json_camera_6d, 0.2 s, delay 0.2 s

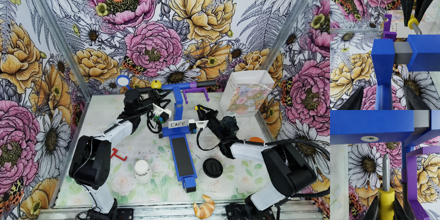R 171 -9 835, -52 -69 51, 5 -62 -78, 20. L 15 -64 795, 87 -37 31, 0 63 77, 62. Camera 860, 0 -64 -77
{"right": {"position": [0.171, -0.009, 0.835], "rotation": [-0.855, 0.376, -0.356, 0.053, -0.621, -0.782], "gripper": 0.020}, "left": {"position": [0.015, -0.064, 0.795], "rotation": [0.485, 0.676, -0.555, 0.000, 0.635, 0.773], "gripper": 0.062}}

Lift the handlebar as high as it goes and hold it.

{"right": {"position": [0.160, -0.001, 0.848], "rotation": [-0.849, 0.406, -0.339, 0.001, -0.641, -0.768], "gripper": 0.007}, "left": {"position": [0.015, -0.064, 0.795], "rotation": [0.485, 0.676, -0.555, 0.000, 0.635, 0.773], "gripper": 0.062}}
